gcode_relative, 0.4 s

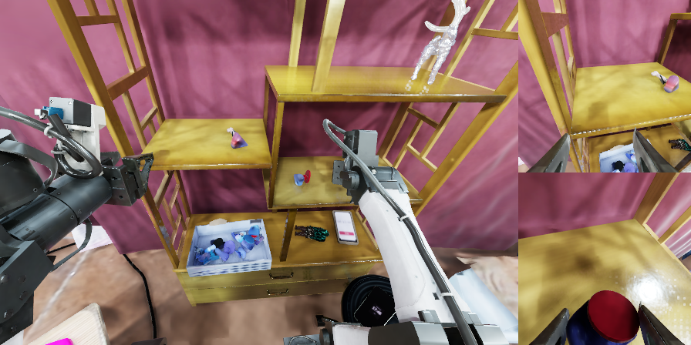R 358 -330 357, 71 -50 -50, -45 -87 22, 62. L 224 196 513, 97 -17 -15, -17 -98 0, 57. Camera -86 1 724, 77 -8 -63, -8 -100 3

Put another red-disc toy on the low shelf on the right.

T1 G91 G1 X7.8 Y-7.3 Z-30.7 A0.4 B1.7 C0.0 S57.8
T2 G91 G1 X0.0 Y0.0 Z0.0 A0.0 B0.0 C0.0 S57.9
